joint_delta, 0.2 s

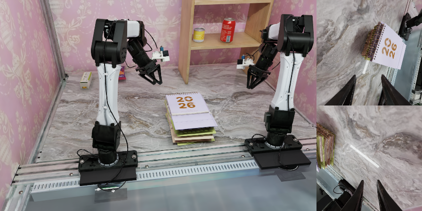R joints -16 107 81 -78 -19 -49, 293 -338 106, -10 37 -92, 48 -80 -37, 30. L joints -20 109 94 -80 35 45, 289 100 163, -24 -50 -83, -84 -32 43, 55. Camera -635 224 657, 83 -12 -55, -14 -99 0

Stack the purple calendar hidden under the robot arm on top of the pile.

R500500500500500500499 L500502492497488499501
